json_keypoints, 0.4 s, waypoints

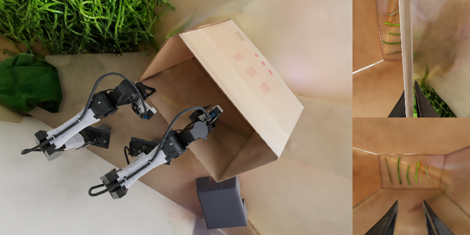R 286 -428 367, 58 -43 -69, -60 -80 -1, 46. L 314 -156 341, 28 -53 -80, -64 51 -57, 8. Camera 372 -441 1367, -14 15 -98, 20 -96 -18
{"right": {"points": [216.2, -376.1, 450.2, 305.9, -401.2, 367.7, 266.1, -453.9, 366.9]}, "left": {"points": [279.6, -92.5, 437.0, 304.5, -149.0, 333.1, 322.7, -163.5, 349.2]}}

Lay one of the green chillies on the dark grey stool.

{"right": {"points": [285.1, -453.8, 325.4, 369.8, -479.2, 238.0, 325.8, -527.9, 234.2]}, "left": {"points": [280.5, -92.8, 436.5, 309.0, -150.1, 334.5, 322.0, -160.3, 345.8]}}
